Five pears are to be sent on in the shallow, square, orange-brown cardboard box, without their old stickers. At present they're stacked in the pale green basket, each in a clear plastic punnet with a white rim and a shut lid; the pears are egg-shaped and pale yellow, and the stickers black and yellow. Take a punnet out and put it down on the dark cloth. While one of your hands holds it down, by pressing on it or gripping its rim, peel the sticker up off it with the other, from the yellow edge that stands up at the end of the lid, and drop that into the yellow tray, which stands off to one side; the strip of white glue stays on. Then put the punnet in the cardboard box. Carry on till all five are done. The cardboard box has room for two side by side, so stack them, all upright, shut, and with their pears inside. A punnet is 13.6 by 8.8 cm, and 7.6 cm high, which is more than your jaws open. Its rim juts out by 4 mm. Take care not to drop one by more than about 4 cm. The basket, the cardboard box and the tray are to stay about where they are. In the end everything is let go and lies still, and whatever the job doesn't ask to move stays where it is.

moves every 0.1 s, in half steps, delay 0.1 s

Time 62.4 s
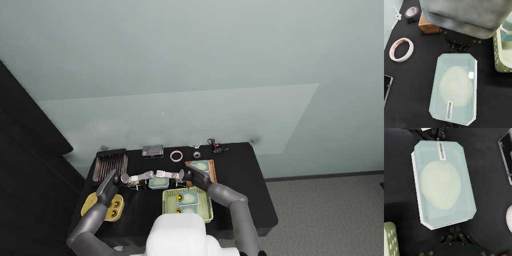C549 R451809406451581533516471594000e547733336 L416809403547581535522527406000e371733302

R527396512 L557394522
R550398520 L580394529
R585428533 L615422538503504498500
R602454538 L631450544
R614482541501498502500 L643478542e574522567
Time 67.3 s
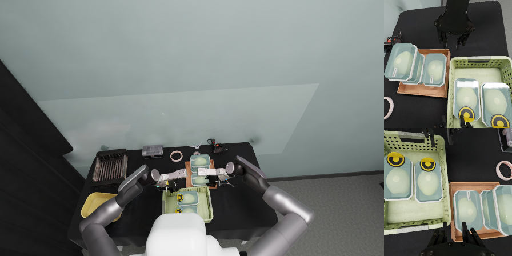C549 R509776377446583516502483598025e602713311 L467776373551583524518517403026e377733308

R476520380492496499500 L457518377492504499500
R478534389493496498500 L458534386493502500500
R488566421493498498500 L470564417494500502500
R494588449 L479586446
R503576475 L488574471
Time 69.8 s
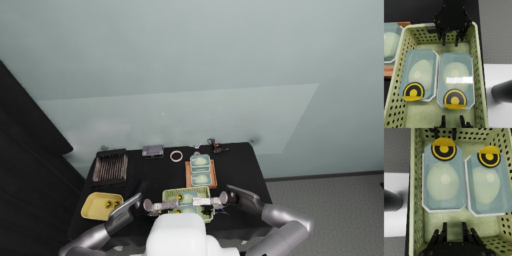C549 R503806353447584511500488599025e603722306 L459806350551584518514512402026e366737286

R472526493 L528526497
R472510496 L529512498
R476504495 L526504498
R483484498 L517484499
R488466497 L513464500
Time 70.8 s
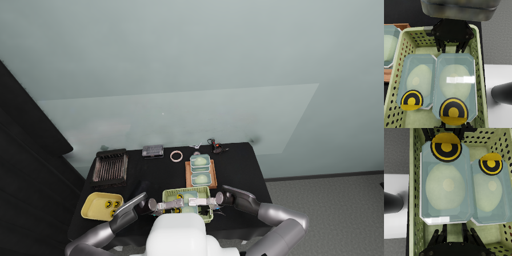C549 R499805352448585511501488599025e601724308 L463805350550585518515512402026e369740290

R488490497 L510490497
R488490497 L512490499
R488490497 L512492499
R489492496 L510492497
R489492496 L510492497
R489492496 L510494497
R489492496 L510494497
R489492496 L510494497
R489492496 L510494497
R489492496 L510494497
R489478496 L510480497
R489466496 L510466497
R489432498 L510432500
R489406498 L510408500
R477408515 L499410518505504496500
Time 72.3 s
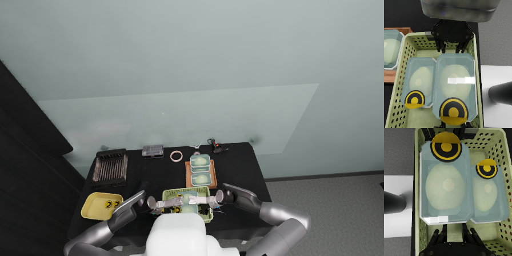C549 R499797352448585509501490599025e601722309 L463797349550585517515511402026e368737291

R465424527504500502500 L487424530505504496500
R437452553 L458454557
R417474576 L439478582
R404486588 L423492594499502498500
R399488592 L419494599
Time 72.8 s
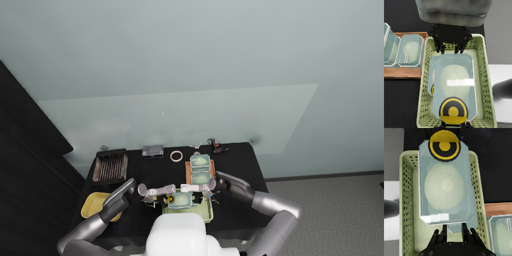C549 R486785367449585511503489599025e590720321 L450785365551584516513512401026e365730294

R396490594501498504500 L416496601
R396490594 L416496601502502499500
R399496595501500502500 L419500602
R400500596 L421506601e520478550
R410530583 L429534589e527484552
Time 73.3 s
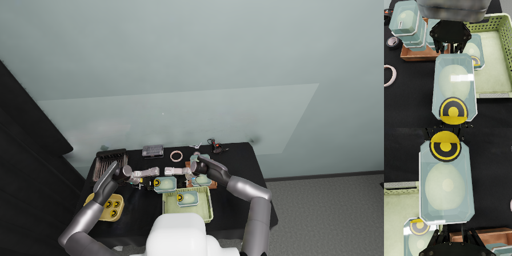C549 R465786390448585512503488599025e566722336 L429785388551584516511512401026e367727301

R418556575e368522515 L438558580
R444586545498500501500 L463588551
R461600522 L482602529
R478586504 L499588508
R486564495 L506568498e519510515
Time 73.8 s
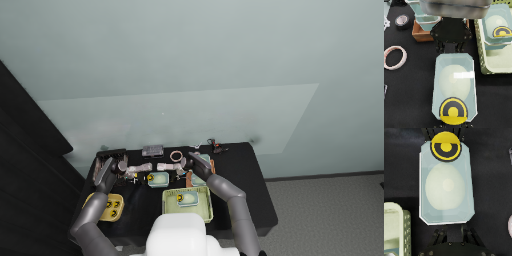C549 R452804405448584512504488599025e540727338 L416803403551584517512512401026e375728311

R489540496 L510542500e512500513
R488528494 L509530498
R495512496 L498510501
R502502496 L487500500
R510496497 L480492500498494497500
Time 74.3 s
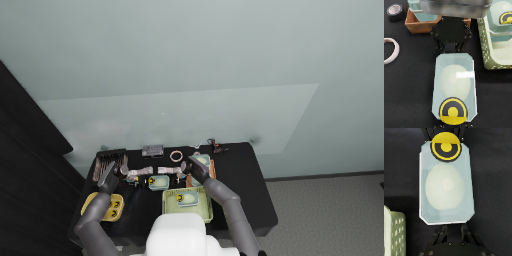C549 R451812404448584512503488599025e534731337 L416812402552584516511512401026e377730312

R520496500 L474484502496484495500
R522486503498506501511 L478472501491466492500
R521476504497510500511 L486464501486450488500
R512458503496514501507 L492460499484444485500
R505444504495518504500 L492456499485440484500e471490465
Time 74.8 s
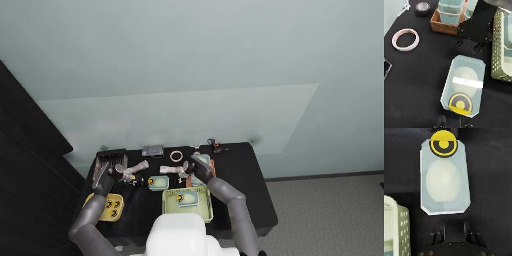C549 R455809404448584512508490599035e541730337 L412806403553581524540502408026e373729308

R494442502494518505500 L493458498484438485500e472494463
R487448502494518505500 L492464493482440486500
R470464500495516504500 L503470490485440484500
R459478496495514504500 L506478485485440484500
R443492491495512504500 L516490478482440483500
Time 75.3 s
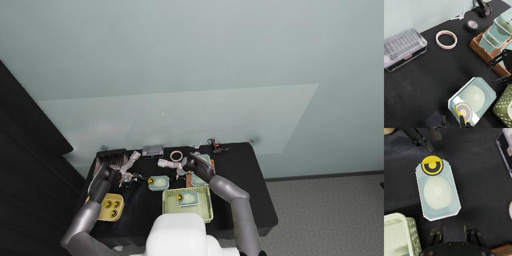C549 R451797404447583516524496597036e544729338 L411795403545579542583481447026e369731299

R437502490496512501500 L522496476482440483500
R444506490496510501500 L529502473484446482500
R453504491497508502500 L528506474485448484500
R472504496497506502500 L521506479489460486500e507522480
R482504496 L517504482492472489500e481486485
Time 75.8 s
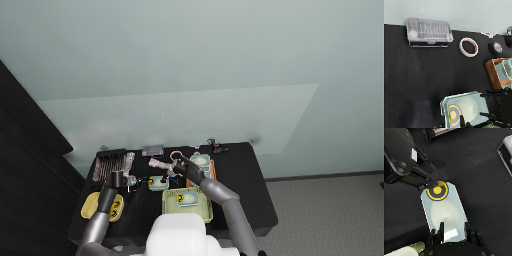C549 R437797402447583519533500595036e533730337 L418794399534578552592461498026e376747292

R493502500 L493508488495490504500
hold
hold
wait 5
R500506500 L501508504
R499512498 L502516509
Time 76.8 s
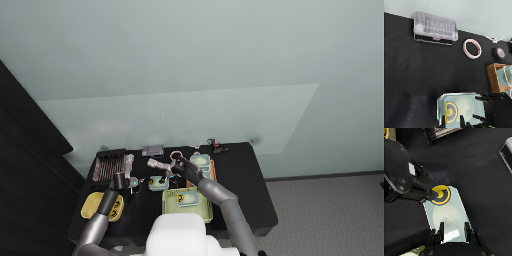C549 R436797402447583519533500594036e531730336 L416795397530580552593463502026e374746291

R498520497 L506524511
R496524495499500498500 L508528514499502498500e495484516
R498524494 L507526512e491478517
R498520494 L497524510
R499512496 L499514506498502501474
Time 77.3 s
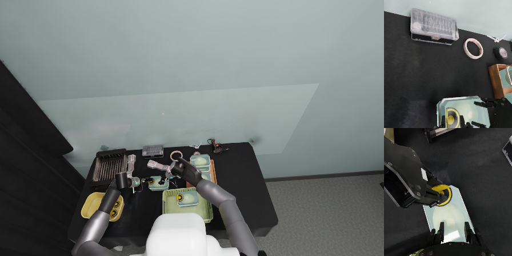C549 R435801402447583519533500594036e529731335 L418801401531580551593463502026e374744294

R504512495 L501504502500502500474
R505512496 L501500502500500500486
R505512496
R506512495
R506512495
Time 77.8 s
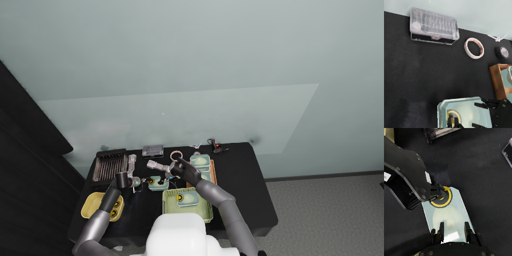C549 R435801402447582519533500594036e528731335 L418801401532580551593463501002e374744295

R506510495 L503488500
R506510495 L507476502
R506512495 L510466507
R508512497 L514458512e488476514
R508498497 L509468508e486472511
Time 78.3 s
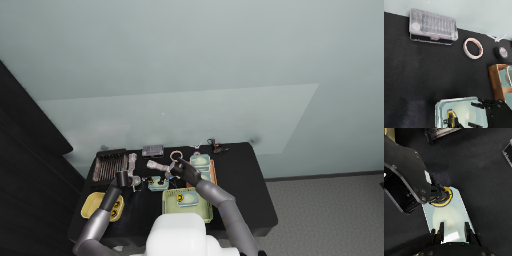C549 R434801402446582519533500594036e529731335 L419798401532581550593463502002e374743296

R508486497 L498476507
R504488499e506486508 L500492500
R500492503e502488506 L502496499
R501496504
R502496503
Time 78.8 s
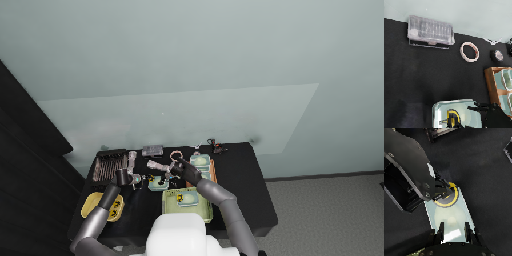C549 R435800401448583518533501594036e530730336 L420794402531580551593463501002e373740297

R502496503
R500496503
hold
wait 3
R500496500 L488500494
R500492500 L476500485
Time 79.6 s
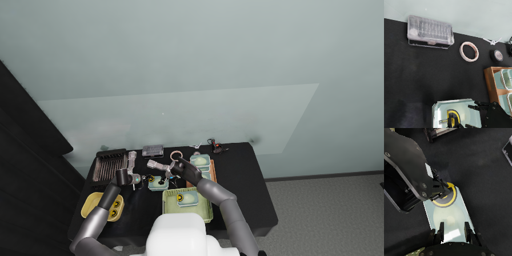C549 R435799401447583518533500594036e531729336 L419794401532580551593463501002e371738295

R507486500500498497500 L445502467
R516484501500496497500 L419500453
R526490501503490498500 L392502441e440436428
R537500502504486499500 L385502432e441422422
R548506501506482498500 L377504428
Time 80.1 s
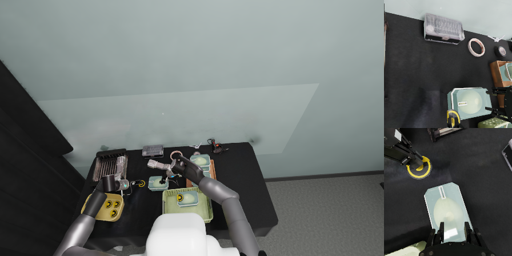C549 R439797401448584517528498596036e534728338 L403793391533579551592462500002e362730284

R557508502506478495500 L380504428
R557508502505478496500 L377502430
R554506504505482496500 L374504427
R545506503505486496500 L373506426
R534504502503488498500 L375508424
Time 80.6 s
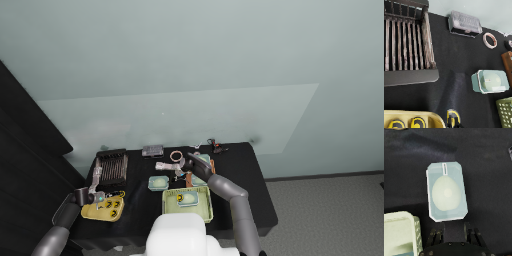C549 R452798401447584511509492599036e544726339 L371793372533579551592461500002e354708268

R523502500502492499500 L380514428
R516502501502496499500 L385518432
R509502498 L413546448
R503502498 L438570464
L478564481
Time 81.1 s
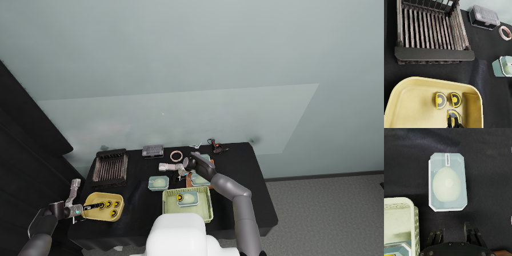C549 R455799401447584510505491599036e547725339 L348798359531580551593463500002e354698264

L491548492
L499520498500500500535
L500504500499500498535
L498498501500500500526
L498498504502500499507
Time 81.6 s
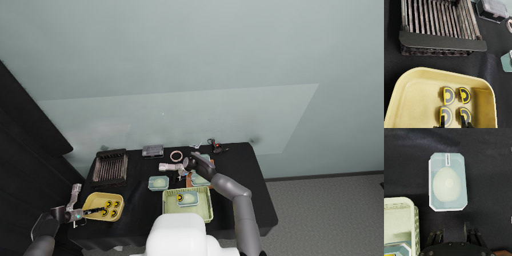C549 R455799401447584510504491599036e547725339 L346806357532581550593463501032e354704266

hold
hold
hold
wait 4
L501490502502506503500
L503480500504514505500
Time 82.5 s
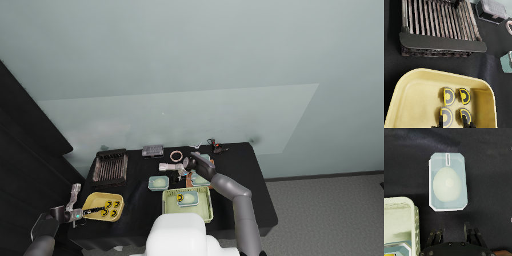C549 R455799401447584510504491599036e547725339 L346806357532580550593463500035e354704266

L510462507508530507500
L517448512512542509500
L539450535516548511500
L560462550517552512500
L595476569517554509500
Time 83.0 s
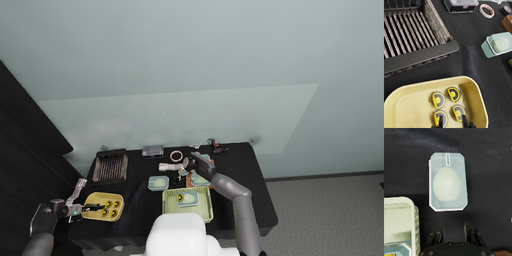C549 R455799401447584510504491599036e547725339 L351797360541580543590472466035e354706267

L611488579517554509500
L621490586519554508500
L621488586519554508500
L620490582517554509500
L617492582516554511500
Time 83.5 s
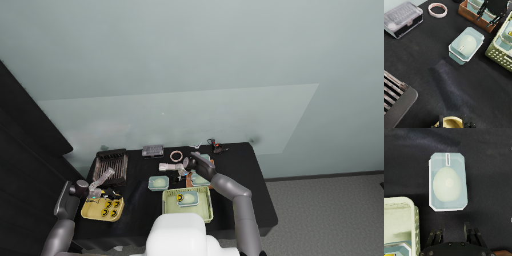C549 R455799401447584510504491599036e547725339 L380796380551581529560491420035e360723283

L616494580516554511500
L615494578514554509500
L599506568513552510500
L585516559513548510500e551490587
L555516536509534506500e533482560
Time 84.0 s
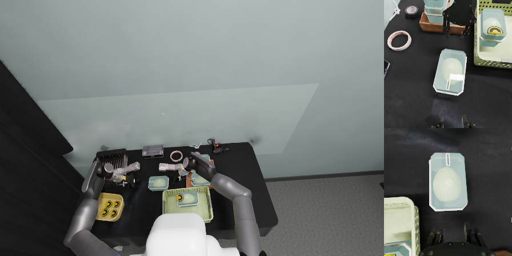C549 R455799401447584510504491599036e547725339 L407797398554583514516506401035e371729304

L527514522505520506500
L507508510502508503500
L506504501
hold
hold
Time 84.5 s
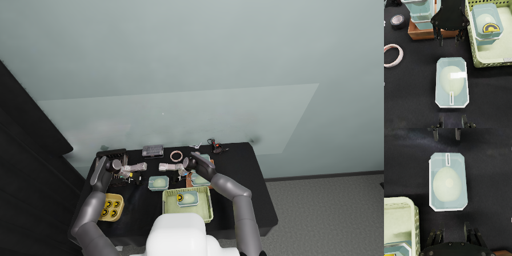C549 R455799401447584510504491599036e546725339 L410799400553584512507509401035e375728311

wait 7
R500512500500500500495 L500514500500498500495
R498526501500500500495 L500528500501498502495
R493548500 L505550496
R487562500502500499500 L511562494500498500500
R480552497 L521552494e505504504
R473532498 L526534495e503496508
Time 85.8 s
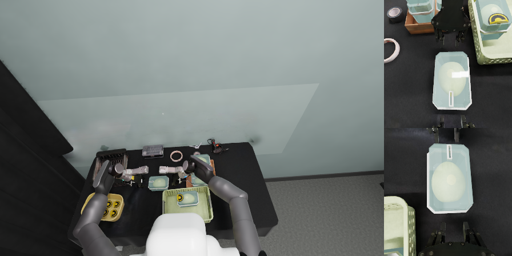C549 R453810401448585510504490599032e541729338 L412810400553584514510510401031e376731311

R472512499 L523514500
R474504499 L524502502
R484486502 L518482504
R487470500 L514468502
R489432498 L512432503
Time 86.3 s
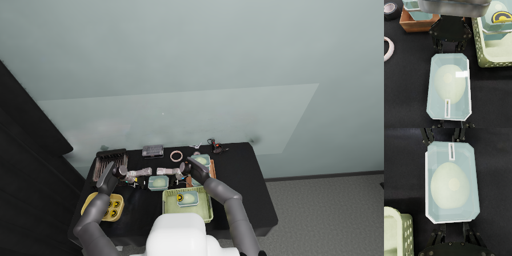C549 R451811401449586511505490599032e538728338 L414811399551585513510509401031e375728311

R489402498 L514404505e475454497
R491372504 L514374509e473440498
R491358502502496506500 L512362506
R515360503504496505500 L539362508
R540368507 L563370510
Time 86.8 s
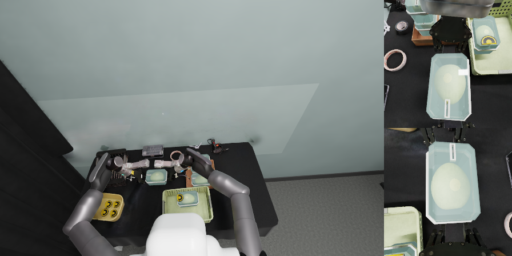C549 R452783401449585510504491599032e548718340 L416784399551585512511508401031e372718311

R576400507 L598400511
R600428509 L622428512504502499500e523464537
R620464509 L643462509e537472545
R623482510 L645480505
R626494507e583502467 L650492502
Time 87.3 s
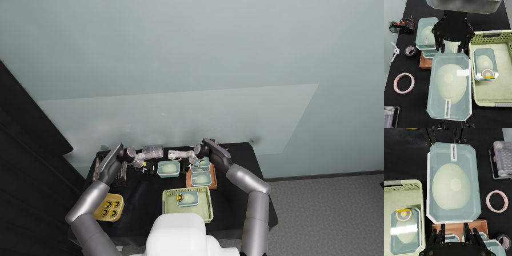C549 R480769404448585511504490599032e568710338 L444770402551585514512510401031e378712319

R626496507500498500500e573500464 L651494503500504497500
R623496507 L646494504
R623496507 L646494504
R610496506500498503500 L634494501502502499500
R598496506 L618494500
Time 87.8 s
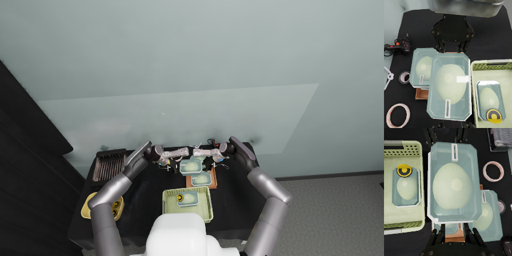C549 R513770406448585510502490599032e585709329 L477770405550585515512510401031e394714331

R562494506 L584492499e553492523
R535494503 L559492498e534490515
R508492501 L529492498
R496494501e501486502 L518492497
R490494500e500488503 L512492496
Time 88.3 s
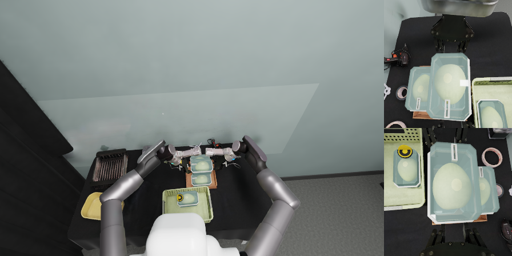C549 R524770406448585509503491600032e589708326 L488771405551585515512510401031e403713335

R490492500 L512490496
R490490500 L512490496
R490490500 L512490496
R490492500 L512492496
R492494499 L510494497
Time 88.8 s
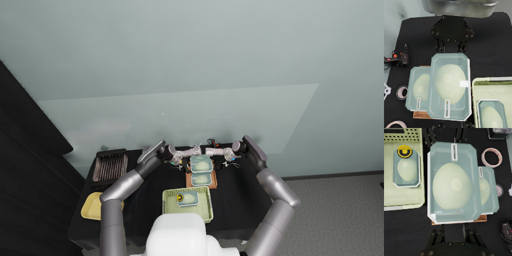C549 R524770406448585510503490599032e589708326 L488770405550585515512510401031e403714334

R492494499 L510494497
R492494499 L510494497
R489494498 L509494496
R489494498 L509494496
R492494499 L510494497
R490494497 L510494497
R489494498 L509494496
R489494498 L509494496
R489494498 L509494496
R489506498 L509504496
R489516498 L509514496
R490542497500496503500 L510542493500500497500
R489562496 L508564491
R490576493 L509574488
R490576493498496501500 L509574488
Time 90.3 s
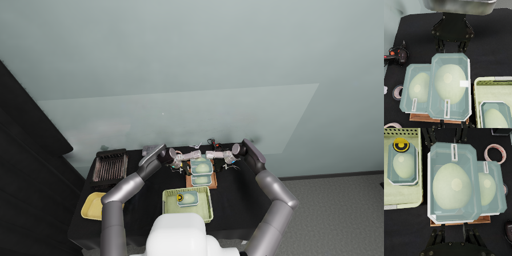C549 R524779407448585510502490599032e589711326 L488780405551585516513511401031e404718334

R488558494 L508558491
R488542494 L508542491
R490526497e494500505 L509526496
R490520497e494498505 L511520494
R502508499 L499508496
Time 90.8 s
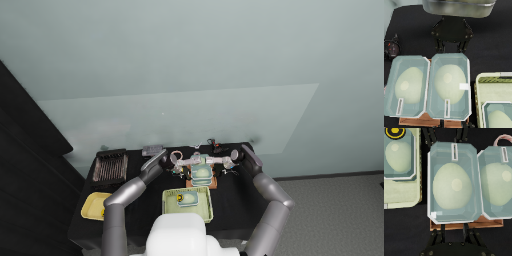C549 R524792406448585509501491600032e587714327 L488792404551585516513510401031e404724332

R510498500 L485500497
R520482500 L476482495
R530468503 L472468499
R517436499 L475434497501496502500
R502416493504502499500 L478412491
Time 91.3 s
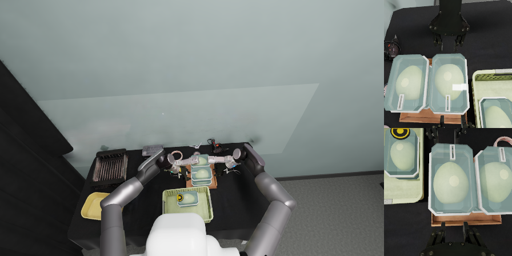C549 R527786405447584507500491600032e590712325 L485786402551584515513510401031e398723330

R475430467507502500479 L464430462507496500479
R456458438510504500479 L441460439510494500479
R438486409510504500487 L421494409510492503487
R429500396511504502500 L414504397511490502500
R430524395510504500500 L417524395510492500500
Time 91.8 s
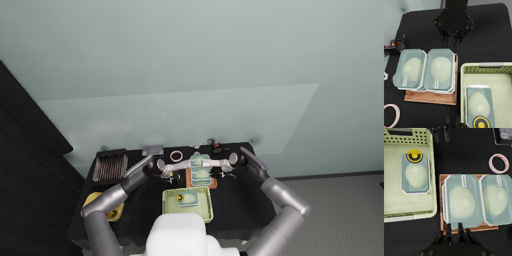C549 R513775389447583518504482598011e598709317 L471775386550583525518518403010e381722318

R438542402507504500500 L422540404508492501500
R457570430504502499500 L445570431504494502500
R476590455 L466592455502496503500
R495578476 L479580476
R502554489 L489558483
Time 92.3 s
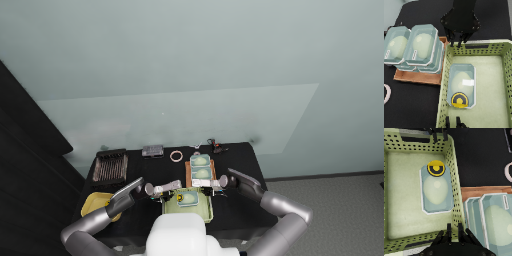C549 R503788375447582523506477597011e601714312 L460788372549581532522524406010e367726301

R507528502 L492528499
R506514501 L492514499
R504506502 L494506502
R504506502 L496506501
R507506502 L494506499
R507506502 L493504500
R504504502 L496504501
